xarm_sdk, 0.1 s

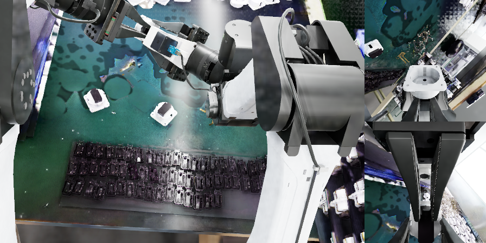R 474 -44 180, 65 75 -12, 62 -43 66, 41. L 466 -25 200, 6 -82 -57, 61 -42 67, 15. Camera -1 8 699, 48 -16 -86, -8 -99 13
right.set_servo_cartesian([473.8, -44.1, 180.3, 100.3, -48.2, 131.3])
right.set_gripper_position(365)
left.set_servo_cartesian([465.7, -24.9, 200.2, 130.4, 28.6, 26.1])
left.set_gripper_position(130)

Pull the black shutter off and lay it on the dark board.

right.set_servo_cartesian([477.4, -41.1, 178.4, 100.3, -48.2, 131.8])
right.set_gripper_position(265)
left.set_servo_cartesian([461.2, -26.7, 202.4, 130.4, 28.6, 26.1])
left.set_gripper_position(61)
